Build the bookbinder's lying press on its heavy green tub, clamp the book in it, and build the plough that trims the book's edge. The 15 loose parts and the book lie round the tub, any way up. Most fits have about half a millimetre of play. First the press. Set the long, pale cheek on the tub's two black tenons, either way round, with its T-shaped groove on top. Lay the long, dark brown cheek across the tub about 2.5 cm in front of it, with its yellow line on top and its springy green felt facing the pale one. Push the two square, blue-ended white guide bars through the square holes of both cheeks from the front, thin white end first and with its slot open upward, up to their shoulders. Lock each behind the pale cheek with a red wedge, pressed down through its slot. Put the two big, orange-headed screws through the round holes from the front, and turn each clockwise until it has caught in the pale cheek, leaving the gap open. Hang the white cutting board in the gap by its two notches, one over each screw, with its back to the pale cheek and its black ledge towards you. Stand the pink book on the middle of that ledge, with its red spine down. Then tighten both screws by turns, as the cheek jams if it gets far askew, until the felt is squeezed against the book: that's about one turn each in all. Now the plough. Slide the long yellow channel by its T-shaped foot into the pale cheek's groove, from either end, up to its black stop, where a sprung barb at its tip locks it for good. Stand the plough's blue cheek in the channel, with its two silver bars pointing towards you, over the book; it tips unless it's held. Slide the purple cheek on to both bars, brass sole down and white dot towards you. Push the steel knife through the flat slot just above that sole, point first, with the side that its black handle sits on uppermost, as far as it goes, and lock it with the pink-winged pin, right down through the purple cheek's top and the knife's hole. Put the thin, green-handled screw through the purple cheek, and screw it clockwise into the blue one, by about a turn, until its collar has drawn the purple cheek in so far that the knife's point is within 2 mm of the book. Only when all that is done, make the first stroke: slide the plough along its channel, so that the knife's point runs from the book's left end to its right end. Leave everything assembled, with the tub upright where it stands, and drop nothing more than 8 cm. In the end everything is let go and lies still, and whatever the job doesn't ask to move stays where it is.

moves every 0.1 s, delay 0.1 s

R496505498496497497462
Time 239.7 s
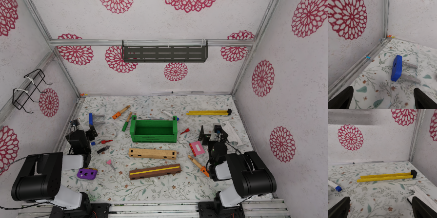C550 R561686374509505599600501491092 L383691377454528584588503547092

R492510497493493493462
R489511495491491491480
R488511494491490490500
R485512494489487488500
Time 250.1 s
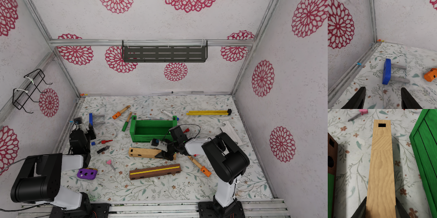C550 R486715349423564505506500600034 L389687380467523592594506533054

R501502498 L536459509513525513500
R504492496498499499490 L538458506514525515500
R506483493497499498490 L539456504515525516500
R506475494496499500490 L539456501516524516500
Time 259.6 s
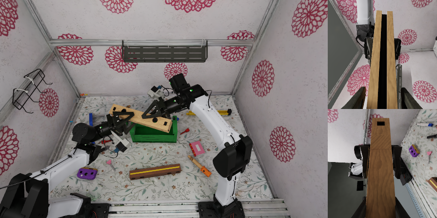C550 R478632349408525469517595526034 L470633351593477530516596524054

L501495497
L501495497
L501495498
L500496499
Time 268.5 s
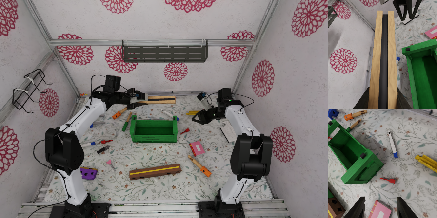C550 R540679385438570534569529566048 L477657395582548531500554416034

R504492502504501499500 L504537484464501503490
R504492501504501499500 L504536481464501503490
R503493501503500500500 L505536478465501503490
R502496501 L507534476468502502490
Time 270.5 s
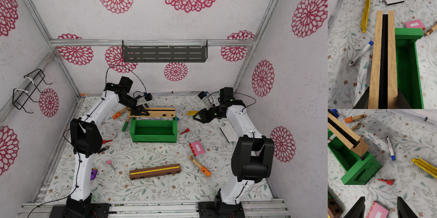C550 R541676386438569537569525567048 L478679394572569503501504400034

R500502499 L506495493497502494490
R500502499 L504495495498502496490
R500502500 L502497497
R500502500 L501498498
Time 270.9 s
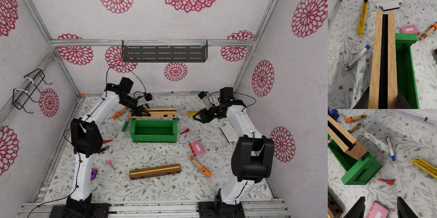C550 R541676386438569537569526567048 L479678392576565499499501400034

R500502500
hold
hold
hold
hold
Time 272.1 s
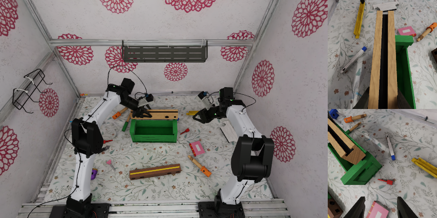C550 R541677386438569537569526567048 L481679390576565497497499400034

L497495506507498502490
L496496506507498502490
L497494505507498501490
L496496504506498502490
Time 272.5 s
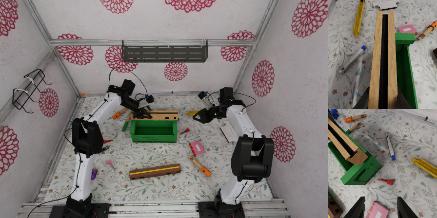C550 R541677386438569537569526567048 L481681391576565497497499400034

L496498503504498502490
L496501503502498503490
L496502503502498503490
L496502503502498503490
L496502503502498503490
L496503503502498503490
L496503503502498503490
L496503503502498503490
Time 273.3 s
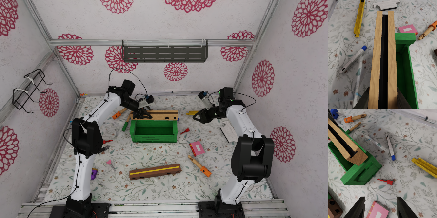C550 R541677386438569537569526567048 L481681391576565498497500400034

L496503502502499503490
L500500500500500500490
L500500500
hold
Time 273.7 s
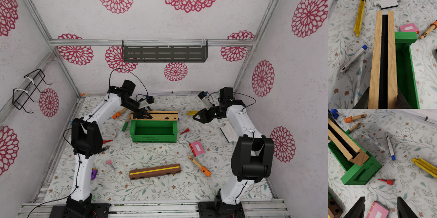C550 R541677386438569537569526567048 L481681391575566499497501400034

hold
L498499500500500500490
L496498501
L496498501
L496498501
L496498501
L496498501
L496498501
L497498501
L497498501
L499498501
L502497501
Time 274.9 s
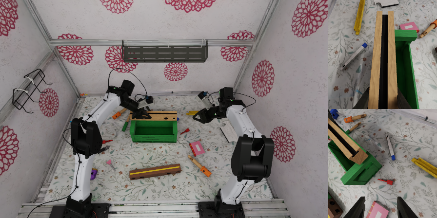C550 R541677386438569537569526567048 L480682391575567499498500400034

L503498500
L503499500
L503500500
L503500500
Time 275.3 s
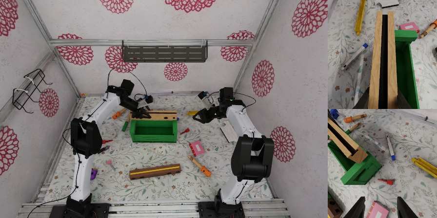C550 R541677386438569537569526567048 L480681391575566499498501400034

L503500500
L502500500
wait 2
L501501500
hold
L502501500
L502501500
L502502500
L502502499
L502503499
L502503498
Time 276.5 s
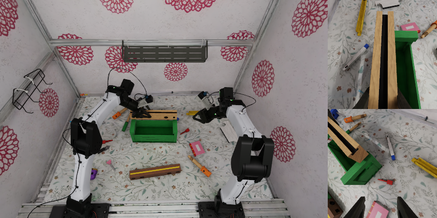C550 R541677386438569537569526567048 L480681392575566500498502400034

L502503497
L502504497
L502504497
L501504496
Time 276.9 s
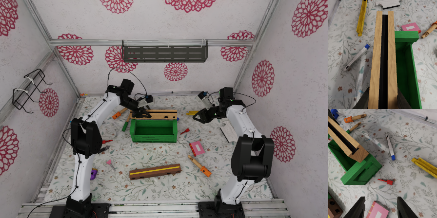C550 R541677386438569537569526567048 L480681392575566500498503400034

L501504497
L500503498
hold
hold
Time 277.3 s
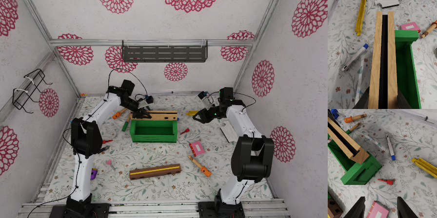C550 R541677386438569537569526567048 L480682391575566500498502400034

L500502499
L500502499
L500502498
L500500500
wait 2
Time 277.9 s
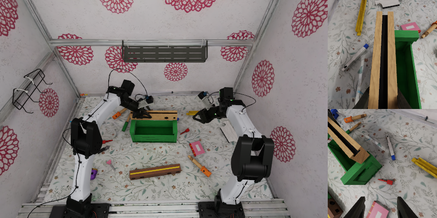C550 R540677386438569537569526567048 L480682391575566500498502400034

hold
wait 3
L500499501
L500496502
L500494502
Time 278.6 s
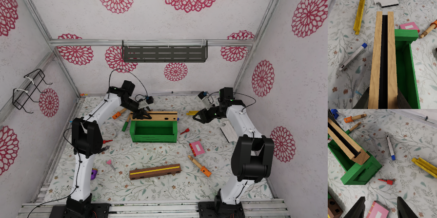C550 R540677386438569537569526567048 L480683391575566498498499400034

L500495501
L500497501
L500497500
L500497500
L500497500
L500497499
L500497499
L500497499
L500497499
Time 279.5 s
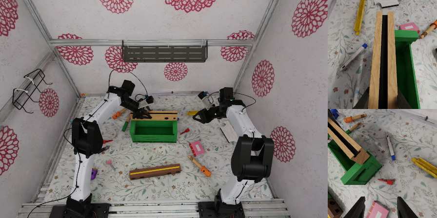C550 R540677386438569537569526567048 L480682391575566498498500400034

L499496500
L499497500
L499497500
L500497500
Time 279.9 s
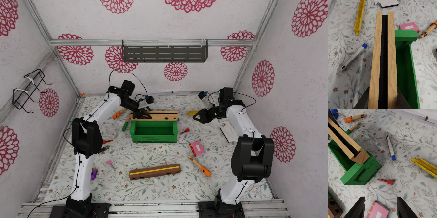C550 R540677386438569537569526567048 L480682391575566498498500400034

L500497500
L499497500
L500497500
L500498499
L499499499
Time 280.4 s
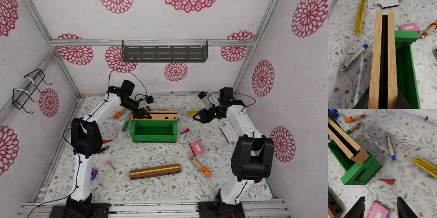C550 R540677386438569537569526567048 L480682391575566499498501400034

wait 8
L499502500
L499502500
L499502500
L499503500
L499503500
L499503500
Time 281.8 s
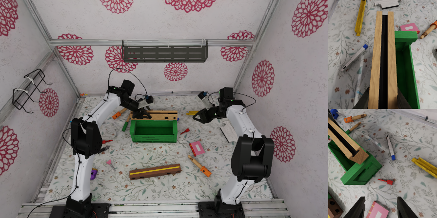C550 R540677386438569537569526567048 L480681391575566499498501400034

L500502501
L500502501
L500502501
L500502501
L500502501
L500502501
L500502501
L500502501
L500502501
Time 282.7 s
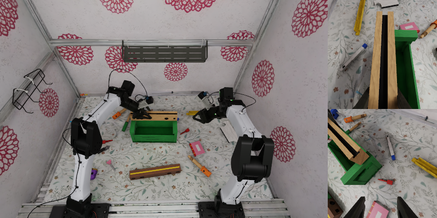C550 R540677386438569537569526567048 L480682391575566499498501400034

hold
L500502501
L500502501
L500505500
L500508500
L500507500
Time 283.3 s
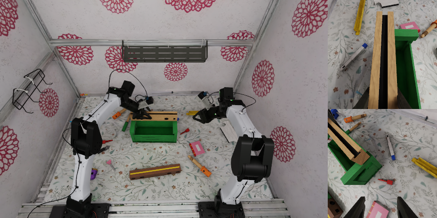C550 R540677386438569537569526567048 L480683391575566499498501400034

L500504500
L500504500
L500504500
L500504500
L500504500
L500504500
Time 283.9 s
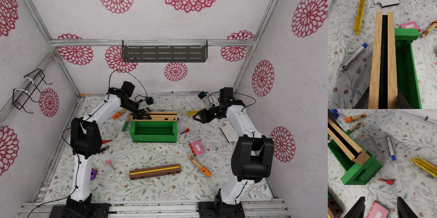C550 R540677386438569537569526567048 L480684391575566499498501400034

L500504500
L500504500
L500504500
L500504500
L500504500
L500504500
L500504500
L500500500
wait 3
L500500500500500500524
L500500500500500500524
L500500500500500500522
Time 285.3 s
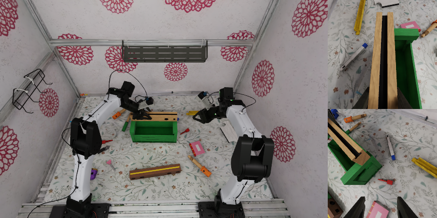C550 R540677386438569537569526567048 L480683391575566500498502400046

hold
hold
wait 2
R491504489499496496506 L491489497499501499500
R482509479497491493506 L482477495
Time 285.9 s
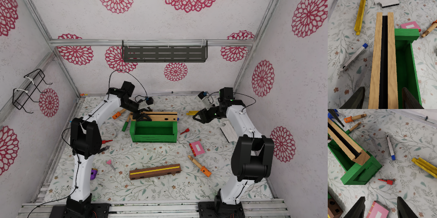C550 R541677385438569537569526567049 L480683391575566500498502400057

R475511470497487490500 L477468497499500496500
R469508464499484489500 L473464501501497494500
R477502470502486490500 L478470500501497495500
R480499469504486490500 L477468494501495493500
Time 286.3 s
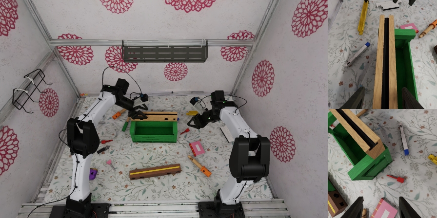C550 R532682378439575526562525574053 L474678392577564501500501400057

R481499468505485490500 L475465489501493492500
R481501467504485490500 L475466488500492491500
R481502466504483490500 L472463488502490489500
R484503466504483490500 L471465485503489487500
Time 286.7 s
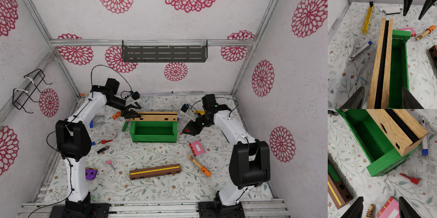C550 R525684368442579518552519583053 L465672389580559505507499400057

R486504467504484490500 L473468482503489487500
R486505463504482490500 L475469481505489487500
R487505461505481489500 L476471479506489487500
R491503467504483491500 L482477481505491489500
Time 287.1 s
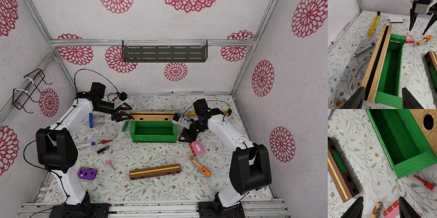C550 R518687358446584509538514592053 L456667382585551515519498402057

R492504465505482490500 L485483483505493491500
R493507463505481490500 L487489483506494493500
R495506468505484491500 L490494485504495495500
R496506467505482491500 L493492492504497497500
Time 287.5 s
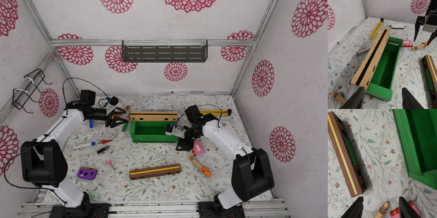C550 R514690347452588502521509597053 L450665375587544523527498404057

R497508468506482491500 L498488500505499498500
R499507472505485493500 L499491501504499498500
R496507475506485494500 L499492500503499499500
R496506482508486496500 L499493500
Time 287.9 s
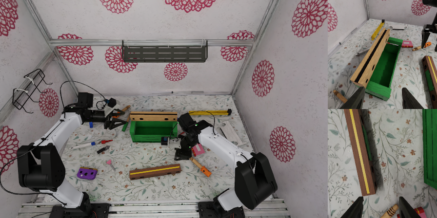C550 R511693337459591496504506600053 L450664374587543525528500404057

R495507483508487496500 L499492499
R496503489507490498500 L499493499
R499502494506493498500 L499495499
R501502495504495498500
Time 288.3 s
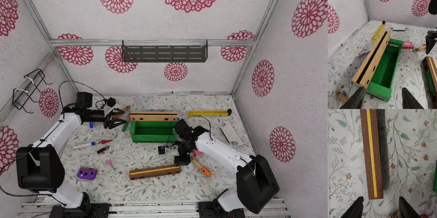C550 R510697332462593495493502600053 L449663374587542527529501404057

R501504493503496498500
R501504493503496498500 L500502500
R501503493502496499500
R501502494502496499500
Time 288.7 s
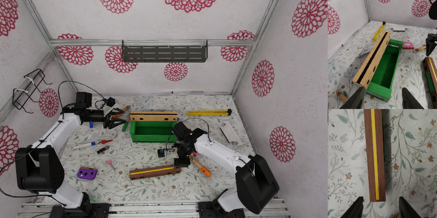C550 R510699330464593494490502599053 L449662374587541527529502404057

R501502494502496499500
R501501495503497499500
R502500496503497499500
R502498498503498499500
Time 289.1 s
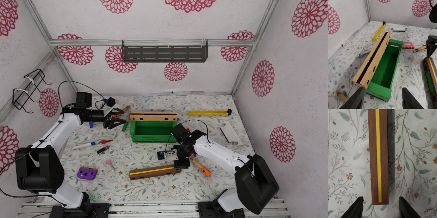C550 R509701328465593493488503599053 L449662374587541527529501404057

R501496499503498500500
R501495499
R502495499
R502496499
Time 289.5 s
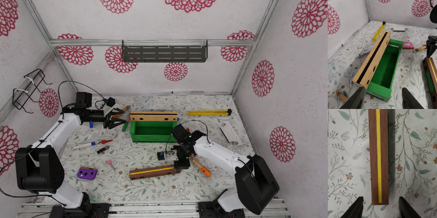C550 R509701328465594494487501599053 L449662374587541527529501404057

R501498499
R501501498
R501501498
R501501499
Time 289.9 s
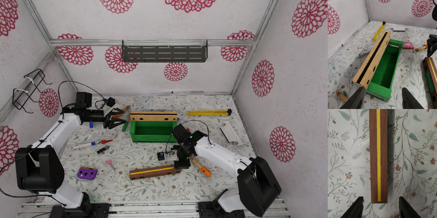C550 R510700328465594496486499599053 L449662374587541527529501404057

hold
hold
R495513499499502499513
R491524499498502499513
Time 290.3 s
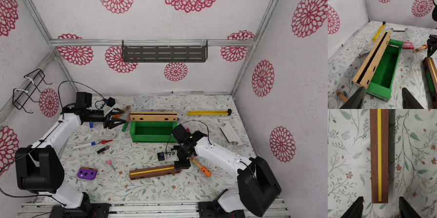C550 R510700328465594496486499599056 L449662374587541527529501404057

R490528499498503499507
R489528503499503500500
R489523505501504501500
R489517506501503502500
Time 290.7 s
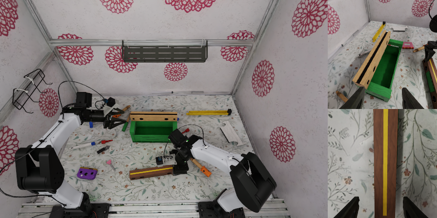C550 R508708326467594493485502599066 L449662374587541527529501404057

R491515505500503501500
R492514504
R493514502
R495512501
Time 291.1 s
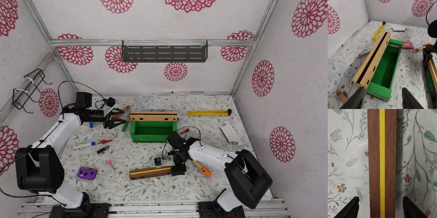C550 R506712327467594494486501599066 L449662374587541527529501404057

R496511502
R496511501
R497511500
R497508501500500500500
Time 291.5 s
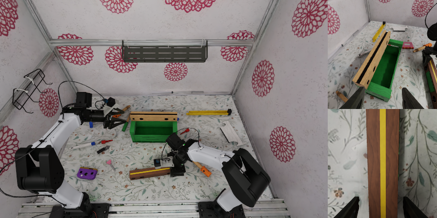C550 R505714326466594494486501599066 L449662374587541527529501404057

R496504502501500501500
R496503503
R497503502
R498503501
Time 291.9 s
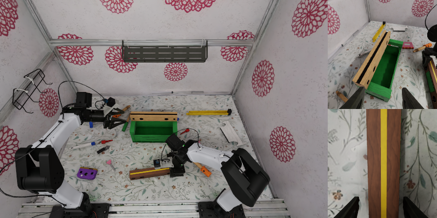C550 R505715326466594495486500599066 L449662374587541527529501404057

R498503501
R499503501
R499503501
R499503501
R500503500
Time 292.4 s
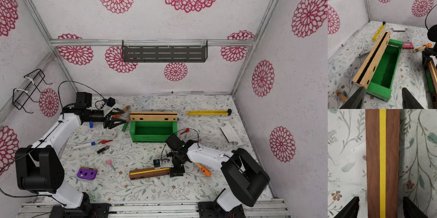C550 R504715327465594495486500599066 L449662374587541527529501404057

R500502500
hold
hold
hold
R500500500500500500460
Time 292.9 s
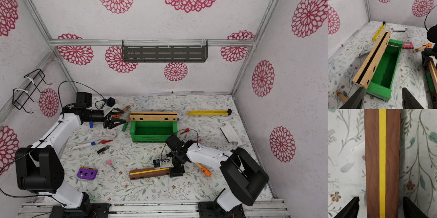C550 R504716327466594495486500599066 L449662374587541527529501404057

R500500500500500500460
R500500500500500500460
R500500500500500499467
R500500500500500500468
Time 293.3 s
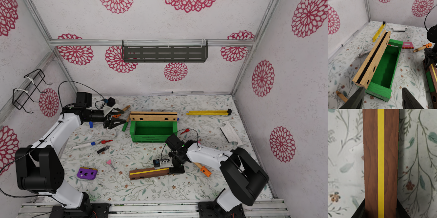C550 R504716327465594495486500599034 L449662374587541527529501404057

R500500500500500500468
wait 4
R501487500
R501473500
R500468504
R499465508
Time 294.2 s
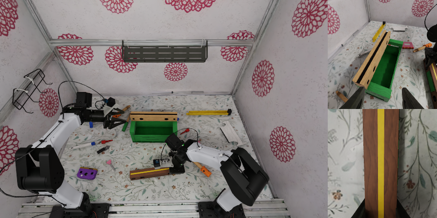C550 R505714326468594494486502599034 L449662374587541527529501404057

R493462517501500503490
R489459524501499504490
R485450536501500505490
R484448542500501505490
